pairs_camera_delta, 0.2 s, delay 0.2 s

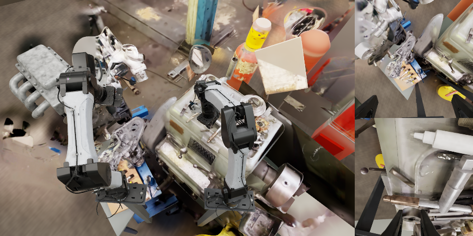R 159 35 1009, 19 61 77, 69 -64 34, 24. L -261 -71 787, 3 9 100, 100 7 -4, 95. Camera 952, 1 -52 -85

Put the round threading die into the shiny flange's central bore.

R: position x=+14 y=-15 z=-9 rotation rx=+0.3 ry=-0.8 rz=-1.9 grip=-24
